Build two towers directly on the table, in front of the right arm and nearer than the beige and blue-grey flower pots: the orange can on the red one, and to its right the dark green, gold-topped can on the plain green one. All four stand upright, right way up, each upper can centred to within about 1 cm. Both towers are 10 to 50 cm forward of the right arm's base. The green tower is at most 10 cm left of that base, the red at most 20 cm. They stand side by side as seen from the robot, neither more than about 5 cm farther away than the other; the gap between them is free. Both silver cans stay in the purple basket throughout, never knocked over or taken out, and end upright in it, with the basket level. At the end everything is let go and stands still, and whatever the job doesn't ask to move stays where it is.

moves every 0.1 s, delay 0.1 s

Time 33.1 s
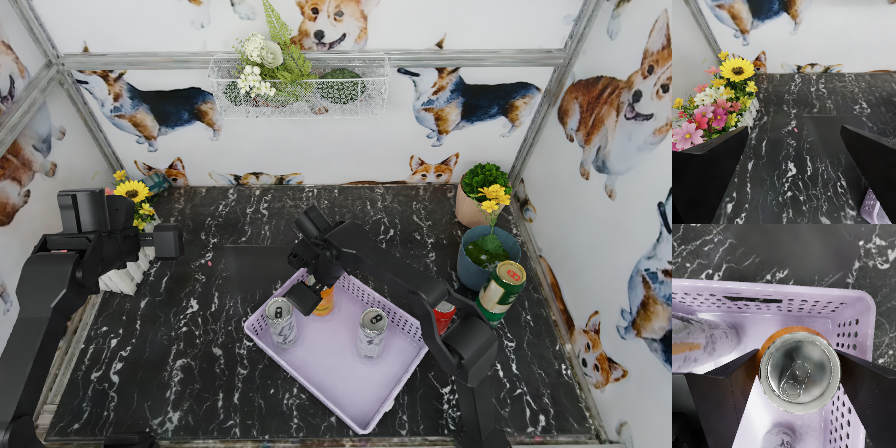C550 R488692369473595518559501581061 L409647372497562578600501503086

R503453500501508501490
R506454499501512501490
R515460499500518501490
R521463499500522502490
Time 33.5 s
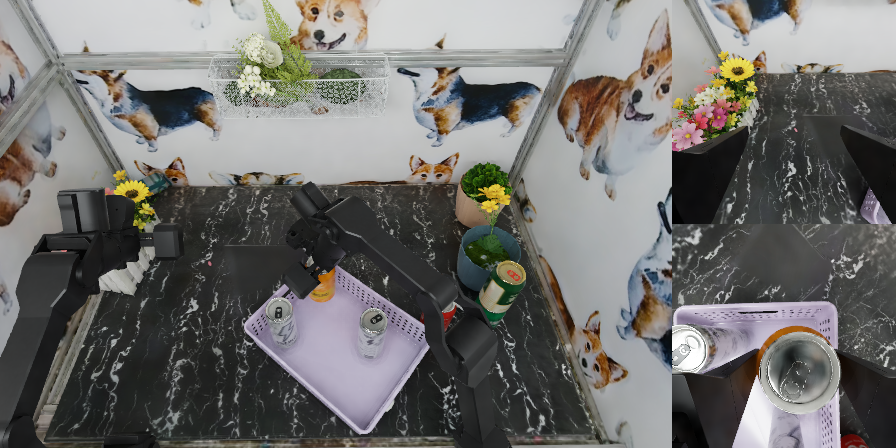C550 R490674369476594523570500572061 L409647372497562578600501503086

R530471498500527502490
R535475496501529501490
R539482495500532501490
R542487494500533501490
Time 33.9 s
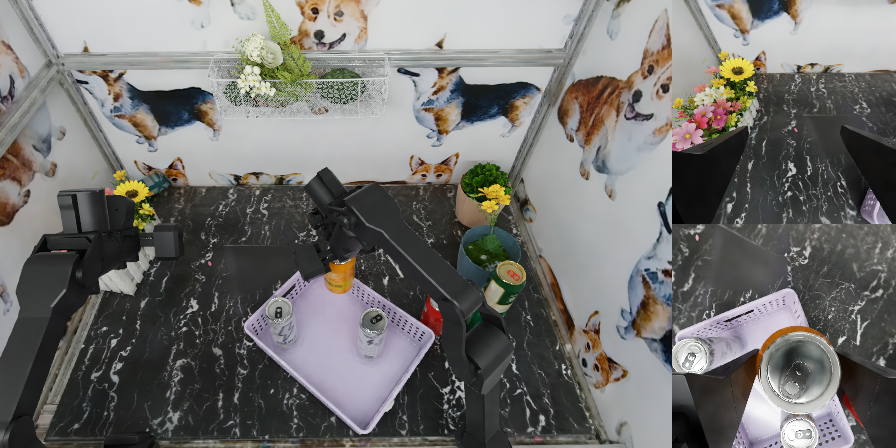C550 R503665368487594531592500538061 L409647372497563578600501503086

R543491492500533501490
R543492492500533501490
R541494490500532502490
R539497489500531501490
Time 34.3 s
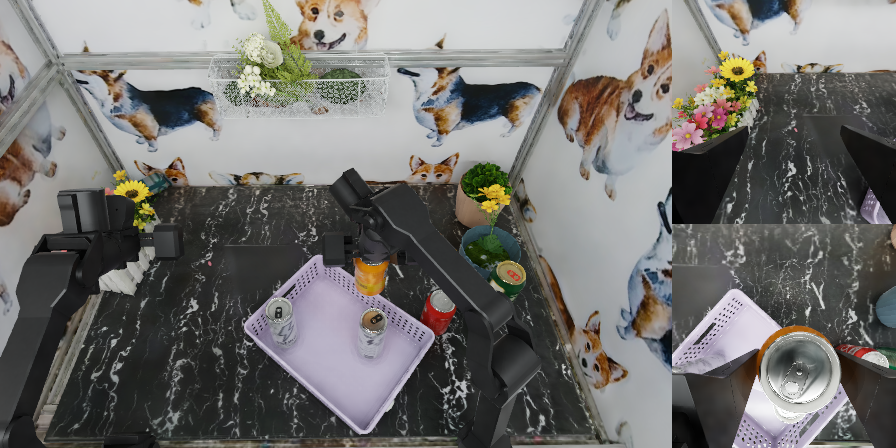C550 R520662364502594533600500493061 L409647372497563578600501503086

R534499487500528501490
R530500486500526501490
R521500487500519501490
R515500490500514500490
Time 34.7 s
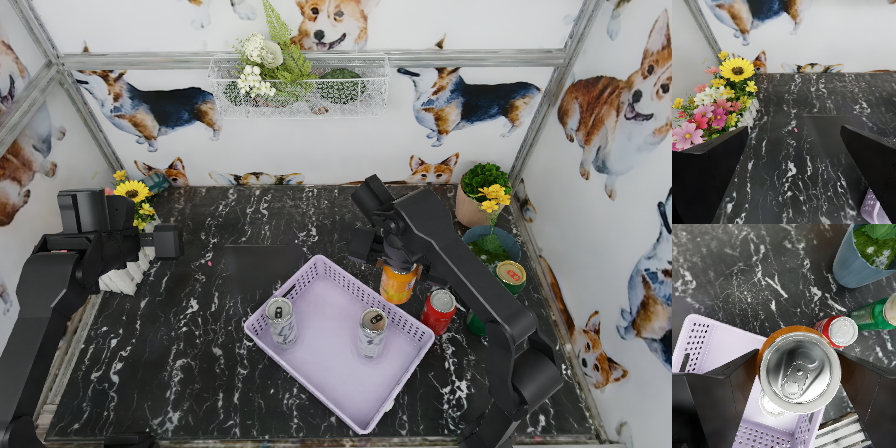C550 R532663359514594530591500458061 L409647372497563578600501503086

R507498495501506500490
R502498499
hold
hold
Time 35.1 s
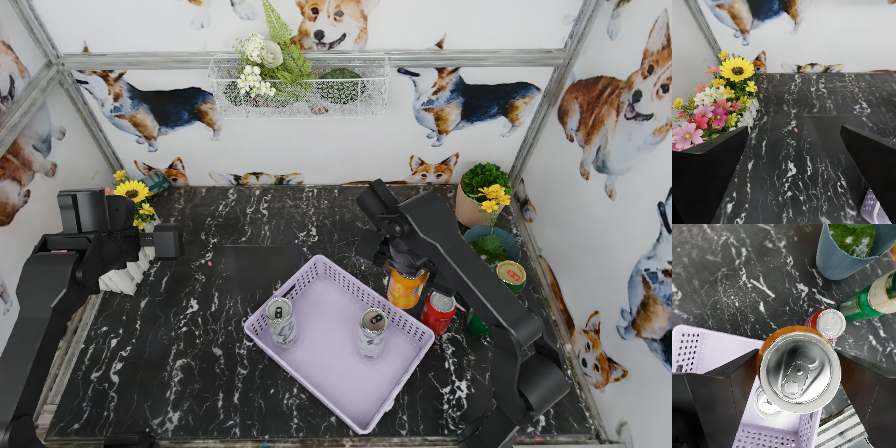C550 R534663358516594529589500454061 L409647372497563578600501503086

hold
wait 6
R506500500
R513500500
R520501501
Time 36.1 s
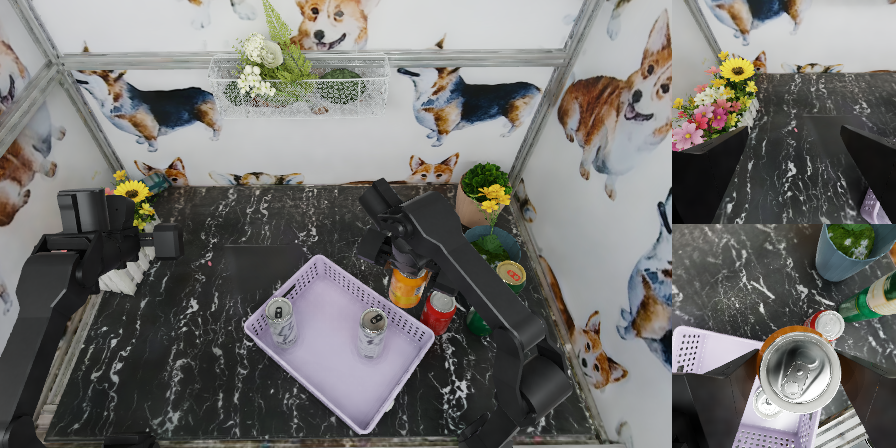C550 R536662358515594530589500453061 L409647372497562578600501503086

R525503501
R529503501
R530504501
R528505502
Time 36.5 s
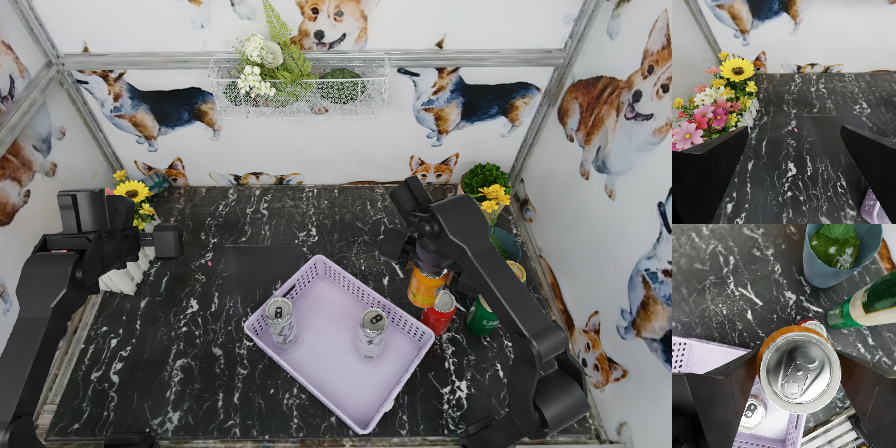C550 R548663358515594530588501453061 L409647372497562578600501503086

R526506502
R519509501500500499490
R513512501
R506511500
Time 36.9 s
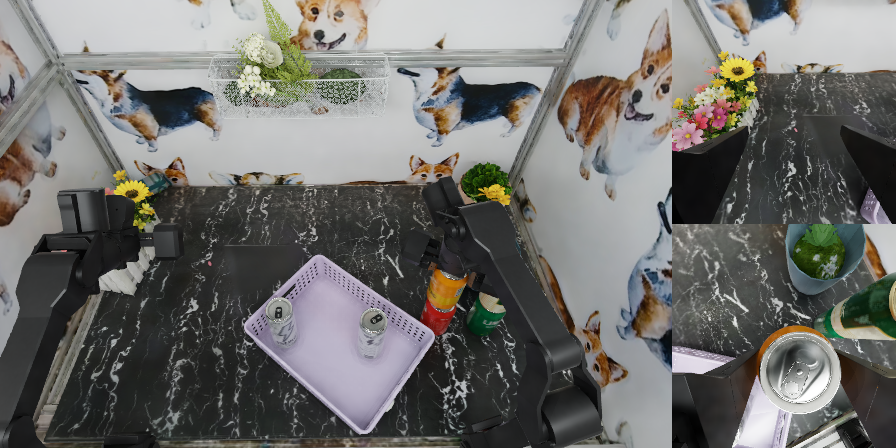C550 R556666359516594530588500453061 L409647372497562578600501503086

R502508501
R499505500
R500504500
R499503500
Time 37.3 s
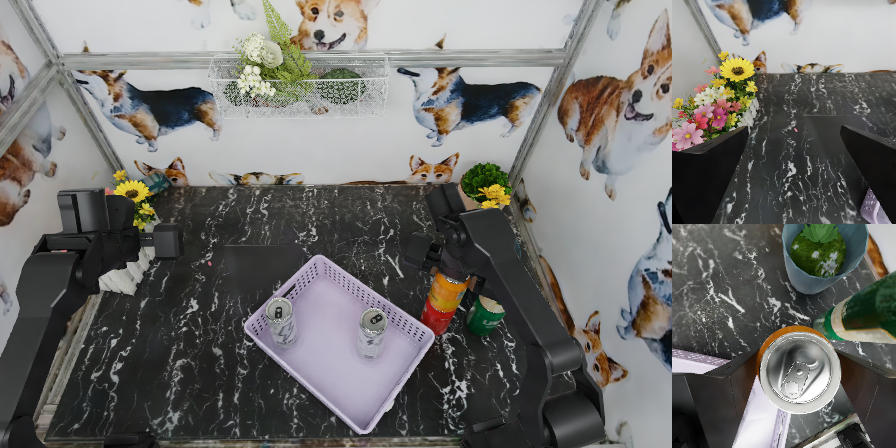C550 R556669359516594530589500454061 L409647372497562578600501503086

R500502500
hold
hold
R499502500
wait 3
R501501500500500500527
